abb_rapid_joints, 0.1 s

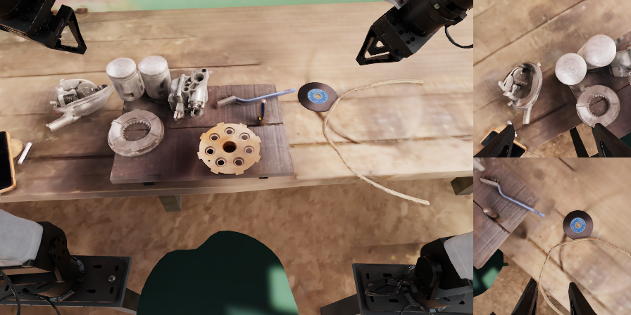R joints 11 88 92 -72 -16 -33, 326 -203 241, 30 34 -89, 73 -68 -1, 33. L joints 5 88 96 -78 11 27, 328 309 254, 36 -16 -92, -41 -91 0, 81. Camera -85 6 559, 53 1 -85, 3 -100 0
T_ROB_R: MoveAbsJ [10.5,88.2,92.2,-72.3,-15.6,-33.3], vmax, fine, tool0;
T_ROB_R: g_MoveTo 32.8;
T_ROB_L: MoveAbsJ [5.2,87.7,96.4,-78.4,10.9,27.4], vmax, fine, tool0;
T_ROB_L: g_MoveTo 80.6;

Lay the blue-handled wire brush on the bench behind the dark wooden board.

T_ROB_R: MoveAbsJ [14.8,95.0,97.6,-71.9,-20.5,-43.0], vmax, fine, tool0;
T_ROB_R: g_MoveTo 32.4;
T_ROB_L: MoveAbsJ [3.0,91.8,99.4,-78.0,13.6,33.3], vmax, fine, tool0;
T_ROB_L: g_MoveTo 79.6;
